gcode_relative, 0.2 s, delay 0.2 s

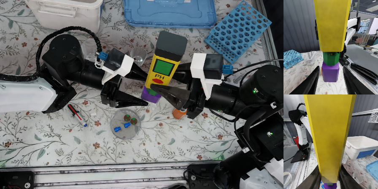R 185 -87 274, 32 95 -3, 95 -32 0, 35. L 189 -71 198, -32 -95 2, -95 32 2, 55. Camera -1 3 694, 34 -12 -93, -4 -99 11

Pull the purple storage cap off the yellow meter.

T1 G91 G1 X-0.2 Y-0.1 Z-0.9 A-0.2 B0.4 C0.0 S0.0
T2 G91 G1 X-1.4 Y-3.5 Z-0.2 A0.0 B0.0 C0.0 S55.3
